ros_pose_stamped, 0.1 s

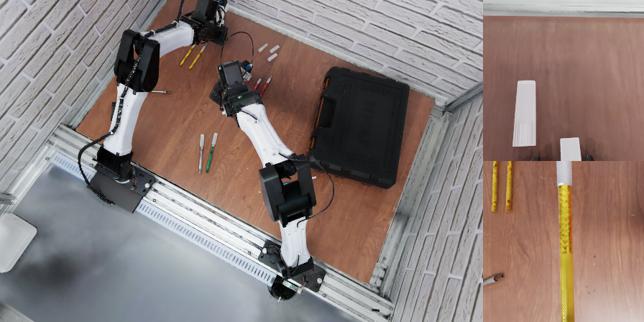R 363 132 115, 32 54 -78, 9 -84 -54, 6. L 640 294 14, 67 -1 -74, 1 -100 3, 26. Camera 11 -130 908, 23 12 -97, 47 -88 0
right_pose: {position: {x: 0.3628, y: 0.1316, z: 0.1148}, orientation: {x: -0.943, y: 0.003, z: -0.168, w: 0.287}}
right_gripper: {position: 0.0065}
left_pose: {position: {x: 0.6402, y: 0.2940, z: 0.0142}, orientation: {x: 0.934, y: 0.008, z: 0.358, w: 0.011}}
left_gripper: {position: 0.0256}

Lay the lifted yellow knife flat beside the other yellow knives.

right_pose: {position: {x: 0.3630, y: 0.1308, z: 0.1200}, orientation: {x: -0.942, y: 0.007, z: -0.177, w: 0.286}}
right_gripper: {position: 0.0000}
left_pose: {position: {x: 0.5972, y: 0.2919, z: 0.0768}, orientation: {x: 0.937, y: 0.027, z: 0.347, w: 0.035}}
left_gripper: {position: 0.0260}
